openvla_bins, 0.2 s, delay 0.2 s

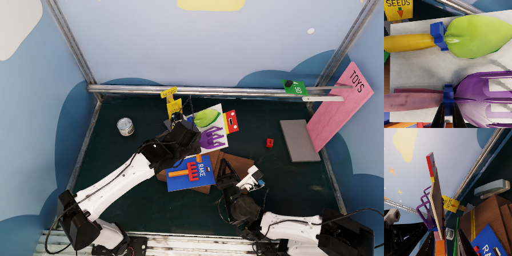R 116 125 803, -14 -85 51, 41 42 81, 26. L 3 51 828, 34 -13 93, 91 -22 -36, 12. Camera 963, -1 -56 -83

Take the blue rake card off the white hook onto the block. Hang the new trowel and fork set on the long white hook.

128 128 128 129 128 128 66 129 128 127 128 129 128 0
